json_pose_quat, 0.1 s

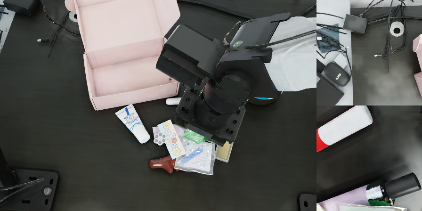R 129 -30 32, 4 15 -99, -33 -93 -16, 39. L 274 351 297, 46 -1 -89, 0 -100 1, 92. Camera -98 19 556, 46 4 -89, 9 -100 0
{"right": {"position": [0.129, -0.030, 0.032], "rotation": [0.079, -0.983, 0.166, -0.007], "gripper": 0.039}, "left": {"position": [0.274, 0.351, 0.297], "rotation": [0.005, 0.971, 0.000, 0.238], "gripper": 0.092}}

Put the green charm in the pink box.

{"right": {"position": [0.130, -0.029, 0.035], "rotation": [0.081, -0.983, 0.165, -0.011], "gripper": 0.000}, "left": {"position": [0.274, 0.351, 0.298]}}
